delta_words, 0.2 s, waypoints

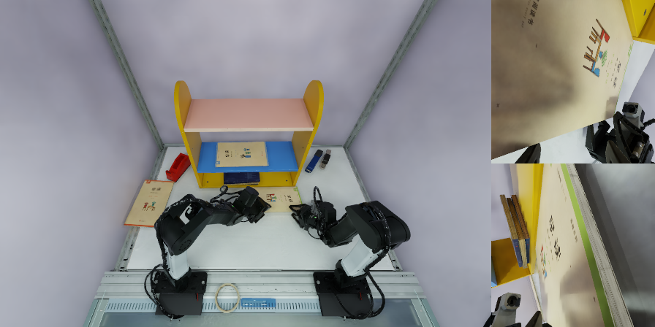R 232 862 420, -60 49 64, 32 87 -37, 49. L 99 836 412, 68 66 33, 53 -75 40, 50. Camera 894, 1 77 64, 100 -1 0

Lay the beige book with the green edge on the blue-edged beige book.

R left 1 away 12 ccw 1 open 1 L right 2 up 33 away 30 tipaway 6 ccw 3 tipright 2 open 1
